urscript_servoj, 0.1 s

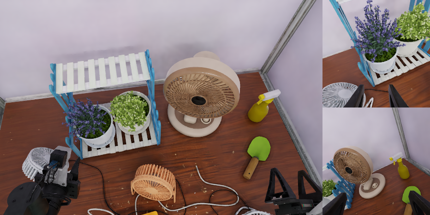R joints 2 10 19 -9 10 25, 234 -325 257, 99 -13 0, -12 -90 -42, 93. L joints -11 71 41 7 3 13, 389 215 195, 88 -24 -40, -33 -92 -18, 37. Camera 161 12 807, 49 -10 -86, -19 -98 1
servoj([0.0268, 0.1804, 0.3305, -0.1510, 0.1687, 0.4351]) # right
rq_move(0) # right
servoj([-0.1947, 1.2315, 0.7120, 0.1190, 0.0476, 0.2276]) # left
rq_move(154) # left

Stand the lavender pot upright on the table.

servoj([-0.2293, 1.4039, 0.9561, -0.1200, 0.1647, 0.3756]) # left
rq_move(156) # left
